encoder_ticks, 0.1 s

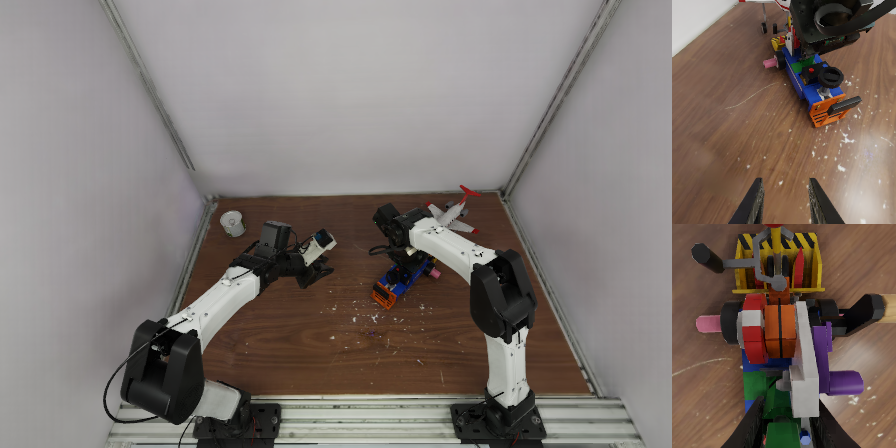R joints 30 118 98 -64 20 73, 388 -145 88, 24 -26 -94, -70 -71 2, 35. L joints -20 83 57 -21 34 31, 332 92 169, 35 -71 -61, -90 -44 0, 33. Camera -110 37 879, 64 3 -77, 1 -100 -4
2389,3385,3158,1321,2279,2880,35,1825,2991,2698,1810,2433,2403,33

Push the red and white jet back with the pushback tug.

2404,3371,3137,1352,2326,2884,35,1825,2991,2698,1810,2433,2403,33
